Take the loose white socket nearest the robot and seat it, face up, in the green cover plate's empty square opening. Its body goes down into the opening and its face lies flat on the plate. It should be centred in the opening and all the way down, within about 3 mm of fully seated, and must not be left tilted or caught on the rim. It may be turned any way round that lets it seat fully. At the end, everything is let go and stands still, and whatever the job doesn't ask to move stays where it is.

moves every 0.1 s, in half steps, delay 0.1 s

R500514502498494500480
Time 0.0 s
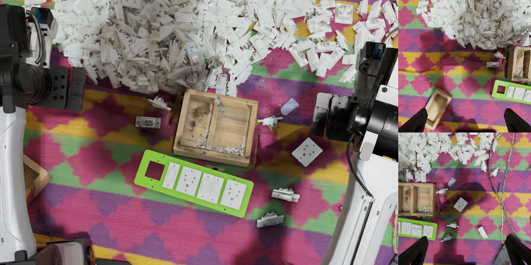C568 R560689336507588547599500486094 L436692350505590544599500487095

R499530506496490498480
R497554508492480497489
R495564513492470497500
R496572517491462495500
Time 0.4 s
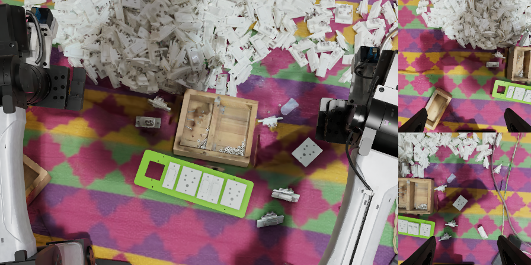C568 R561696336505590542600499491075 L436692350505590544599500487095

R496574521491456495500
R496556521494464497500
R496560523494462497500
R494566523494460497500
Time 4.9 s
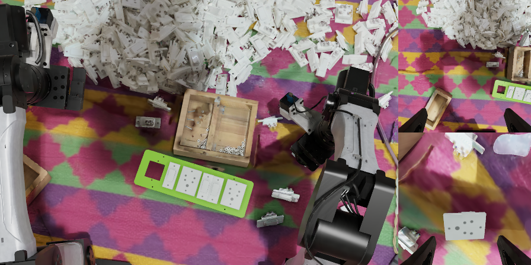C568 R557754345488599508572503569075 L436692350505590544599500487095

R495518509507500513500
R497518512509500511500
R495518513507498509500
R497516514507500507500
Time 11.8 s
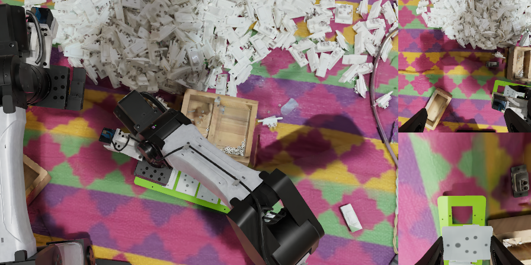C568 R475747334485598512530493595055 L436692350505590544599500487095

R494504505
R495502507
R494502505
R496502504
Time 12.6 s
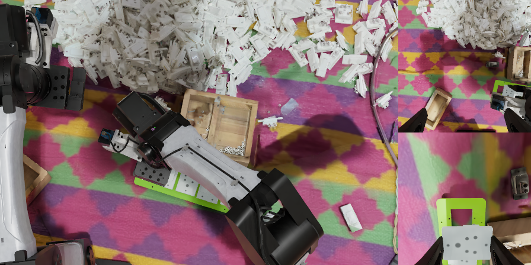C568 R474747335485598514530491595055 L436692350505590544599500487095

hold
hold
R496508498500498504490
R492516497503498506490
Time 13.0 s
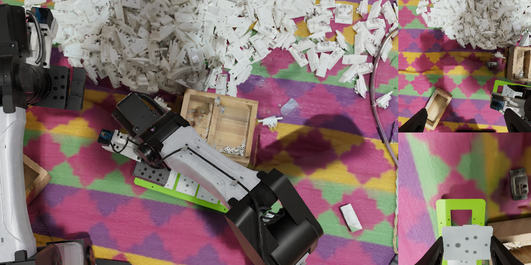C568 R474748335485598514530491595055 L436692350505590544599500487095

R489520495503498506490
R484516498505498508490
R482506502505498508490
R486504505505500508490
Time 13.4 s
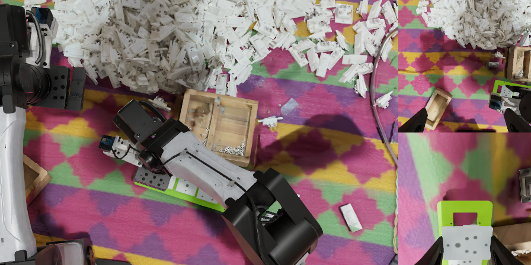C568 R474752334484598515529490595055 L436692350505590544599500487095

R490504505
R494508503
R494508503
R494508503
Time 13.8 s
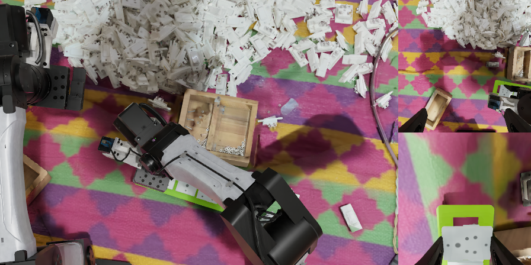C568 R473753334482597516529489595055 L436692350505590544599500487095

R494508503
R496506500
R496504500
R496502500
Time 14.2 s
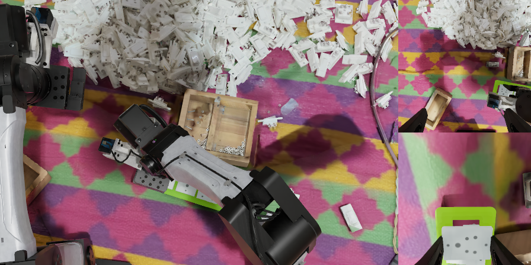C568 R473755334482597517529489595055 L436692350505590544599500487095

R496500500
R496500500
hold
hold
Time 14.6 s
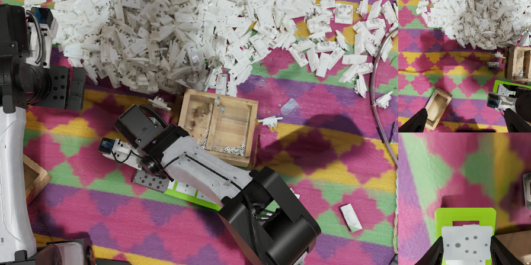C568 R473755334482597517529489595055 L436692350505590544599500487095

hold
R496502498
R498502498
R498502498
R500504498
R500506500
R500508500
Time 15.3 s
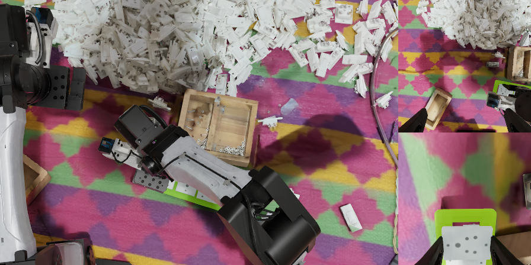C568 R473755334481597517529489595055 L436692350505590544599500487095

R500510500
R500510504
R503510506
R501508508
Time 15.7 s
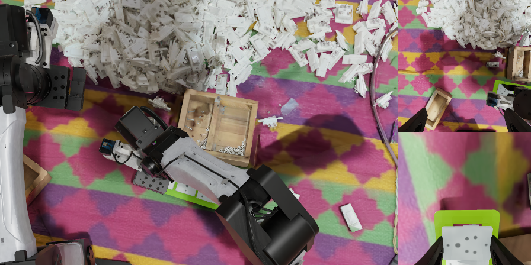C568 R473757334481597516529489595055 L436692350505590544599500487095

R503508506
R502504504
R502502504
R502500504
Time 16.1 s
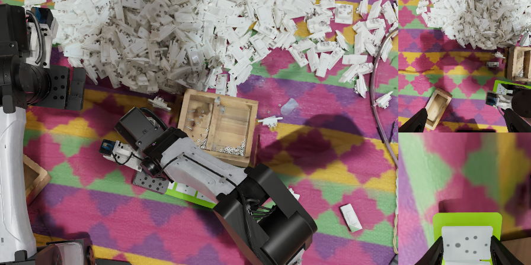C568 R472758334481597516529490595055 L436692350505590544599500487095

R502500504
R502500504
hold
R502500502500500498514
R502500502500500498513
R502500502500500498509
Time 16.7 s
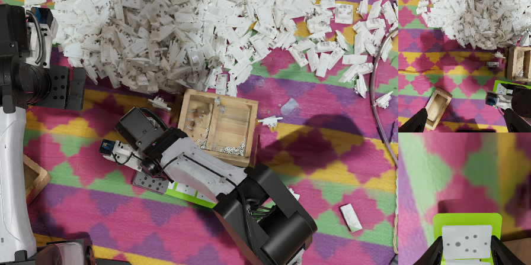C568 R472758334481597516529490595062 L436692350505590544599500487095

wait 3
R502488500
R502476500
R502448498
R502424496
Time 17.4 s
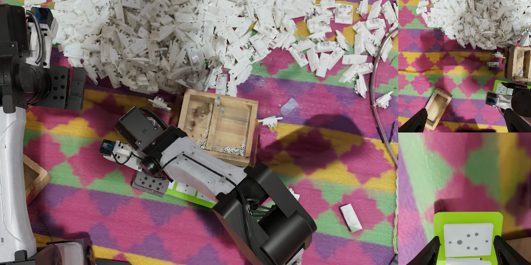C568 R473758334482597515529490595066 L436692350505590544599500487095

R501398492
R503380490504500504500
R505406489
R509444489
